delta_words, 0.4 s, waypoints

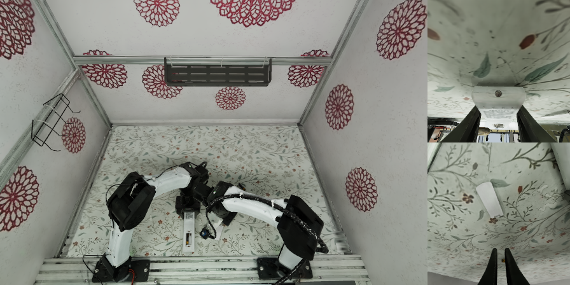R 49 843 289, 11 99 11, -77 1 64, 12. L -96 896 306, 0 93 -36, 100 2 5, 49. Camera 915, 1 78 62, 100 -1 0

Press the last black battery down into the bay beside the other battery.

R right 48 up 4 away 35 tipaway 4 cw 23 tipright 1 open 7 L left 1 down 3 away 5 tipaway 2 close 14
